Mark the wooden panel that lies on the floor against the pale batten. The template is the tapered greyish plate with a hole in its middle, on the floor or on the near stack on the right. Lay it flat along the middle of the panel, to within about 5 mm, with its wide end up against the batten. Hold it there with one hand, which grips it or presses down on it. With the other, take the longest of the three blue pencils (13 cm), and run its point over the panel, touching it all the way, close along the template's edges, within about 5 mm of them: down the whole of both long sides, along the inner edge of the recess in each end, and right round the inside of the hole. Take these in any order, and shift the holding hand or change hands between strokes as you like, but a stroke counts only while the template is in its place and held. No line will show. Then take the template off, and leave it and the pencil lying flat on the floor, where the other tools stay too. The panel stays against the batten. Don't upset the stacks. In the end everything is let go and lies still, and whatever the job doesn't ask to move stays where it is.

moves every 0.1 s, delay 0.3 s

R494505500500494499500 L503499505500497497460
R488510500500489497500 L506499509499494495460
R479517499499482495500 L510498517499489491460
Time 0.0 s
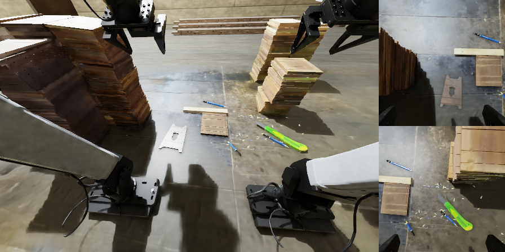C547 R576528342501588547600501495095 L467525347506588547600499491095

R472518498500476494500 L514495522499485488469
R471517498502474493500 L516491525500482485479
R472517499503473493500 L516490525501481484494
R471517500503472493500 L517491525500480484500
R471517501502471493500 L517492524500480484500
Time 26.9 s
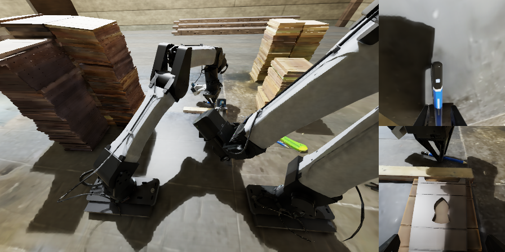C547 R523593340509550586600499491094 L526602389518598506542487590025

L499505498
L499504498
L499504498
L499504498
L499504498
L499504498
L499504498
L499504498499500500475
L499504498499500500475
L500503500500500500492
L500503500500500500493
L500503500500500500493
L500503500500500500493
L500490500502500500493
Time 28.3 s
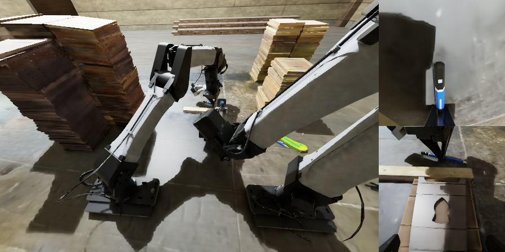C547 R523593340509550586600499491094 L526602388518598505542487590007

L500477500503500499493
L499473499507504498493
L499470497510507498493
L498464496515512497493
L501458501521517496493
L504453505526520495493
L507449511529522493493
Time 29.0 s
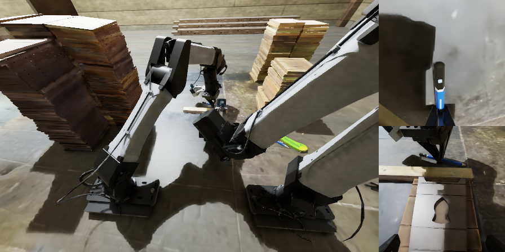C547 R523593340509550586600499491094 L525602385518598505544487589007

L508449508528524493493
L509452503527525494493
L509455498526526495493
L510456501527525494493
L511454508529524492493
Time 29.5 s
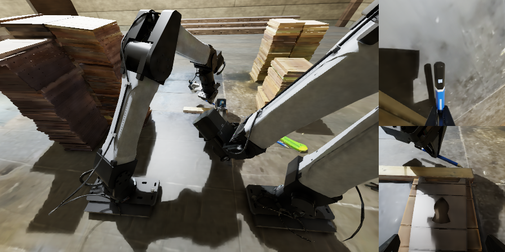C547 R523593340509550586600499491094 L522597383523595522560468574007

L511453511530524491493
L512451512531524491493
L512450513531523490493
L511449513531523490493
L511449513532523490493
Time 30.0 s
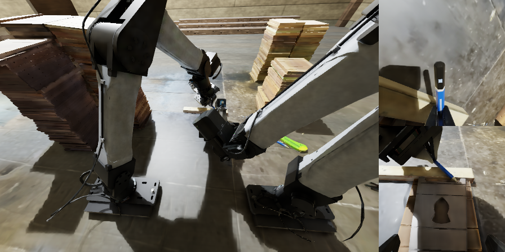C547 R523593340509550586600499491094 L520595376531590530575457550007

L510449512532523490493
L509449513532523490493
L508449513533523490493
L508448512533523490493
L508448511533523490493
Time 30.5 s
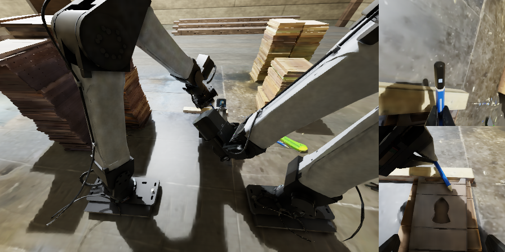C547 R523593340509550586600499491094 L521592372547579539582444514007

L509448510534523490493
L509448509534523489493
L508449508534523489493
L508449508534523489493
L508448507535523490493
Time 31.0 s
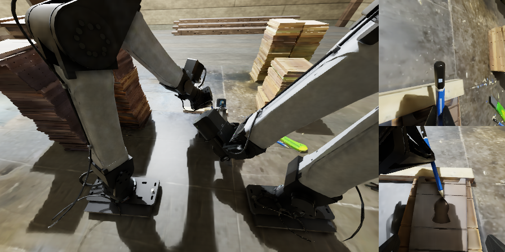C547 R523593340509550586600499491094 L520590370562567541578440480007

L508449505535524490493
L507450503535524490493
L505453502535524490493
L505456501534524490493
L504460500534524491493
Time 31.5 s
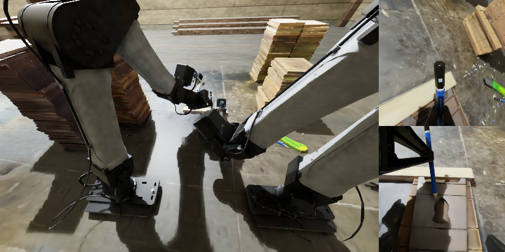C547 R523593340509550586600499491094 L520587368576553537564443449007

L504464498533524491493
L503471496532524492493
L502474495531524492493
L501474494531524493493
L501473495531524492493
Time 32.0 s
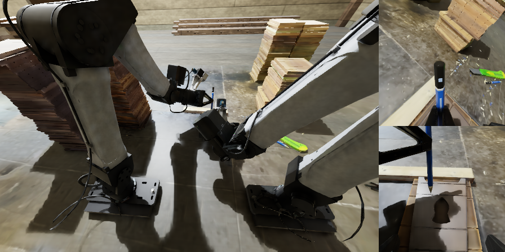C547 R523593340509550586600499491094 L520581366588538527543457421007

L501472495532524492493
L501472497532524492493
L500472497532523492493
L499474496531523492493
L499477498524518493493
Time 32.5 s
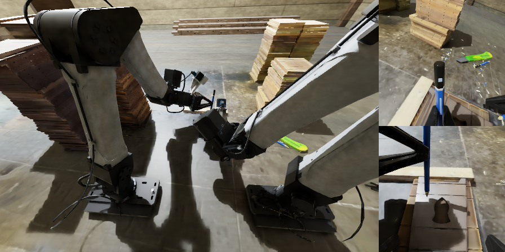C547 R523593340509550586600499491094 L519581362595529511518475405007

L499480497523518493493
L498481496524519493493
L498481499520515494493
L497482500515510494493
L497483501510506495493
